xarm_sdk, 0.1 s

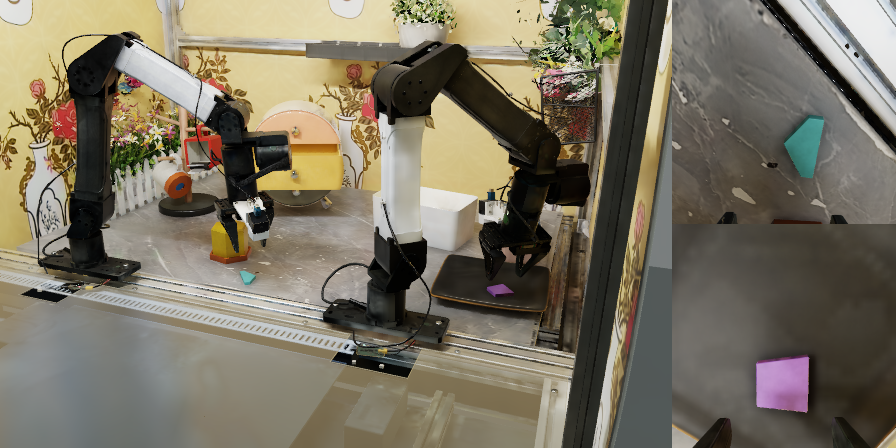R 187 -470 61, 19 16 -97, 61 -79 -1, 58. L 113 8 73, 3 -7 -100, -69 72 -7, 48. Camera -887 -568 528, 87 34 -34, 37 -93 0
right.set_servo_cartesian([187.2, -470.2, 61.0, -179.4, -14.6, 37.8])
right.set_gripper_position(522)
left.set_servo_cartesian([112.6, 7.7, 72.7, -176.0, -1.2, -136.0])
left.set_gripper_position(437)

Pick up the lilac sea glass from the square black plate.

right.set_servo_cartesian([187.2, -470.2, 61.0, -179.5, -14.6, 37.8])
right.set_gripper_position(519)
left.set_servo_cartesian([108.4, 15.6, 72.5, -177.9, -0.4, -136.0])
left.set_gripper_position(435)
